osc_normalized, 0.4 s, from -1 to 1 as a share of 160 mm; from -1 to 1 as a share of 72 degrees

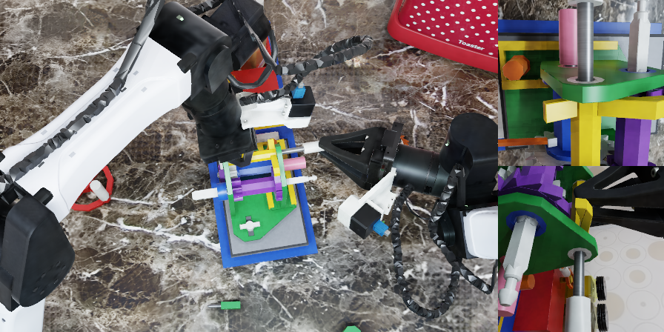R 305 -109 128, 33 94 -13, 23 5 97, 14. L 292 12 136, -16 -27 -95, -97 -15 21, 14. Camera 1 -2 853, 36 1 -93, 0 -100 -1

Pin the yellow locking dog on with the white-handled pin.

[0.003, -0.005, -0.002, 0.000, 0.000, 0.000, 1.00, 0.000, 0.000, 0.000, 0.000, 0.000, 0.000, 0.75]
